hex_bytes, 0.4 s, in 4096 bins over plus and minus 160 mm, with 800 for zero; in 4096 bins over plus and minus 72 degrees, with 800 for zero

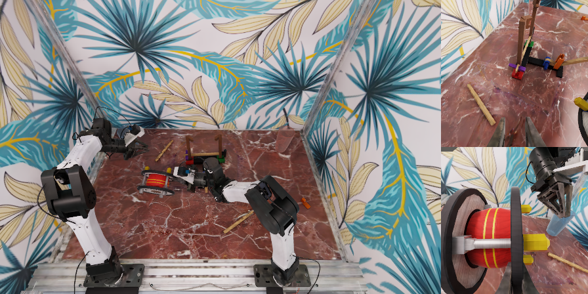R -175 739 432, -98 15 15, 10 -29 95, 9. L -315 720 567, 77 54 34, 40 0 -91, 21. Camera 911, 2 78 63, 100 -2 0

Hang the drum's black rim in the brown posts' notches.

7FA8D267D82280C9C6FFF800800800800800800C41
